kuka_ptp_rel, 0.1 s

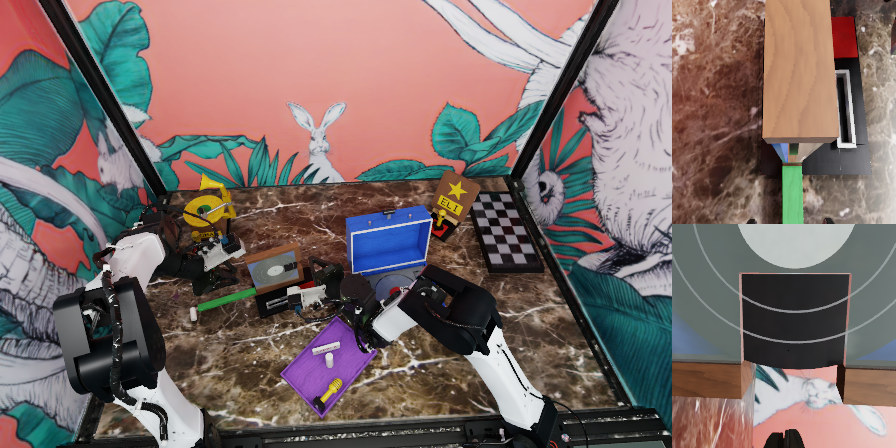R joints 51 133 60 70 16 -88, 402 93 84, 84 53 -6, 4 3 100, 0. L joints 15 103 75 -58 41 86, 352 278 112, 21 -62 -75, -95 -30 -1, 30. Camera -86 54 827, 63 -3 -78, -6 -100 -1

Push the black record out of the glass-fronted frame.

L: PTP_REL {A1 -0.03, A2 -0.03, A3 -0.04, A4 0.11, A5 -0.01, A6 -0.04}
L: GRIP(29.5)
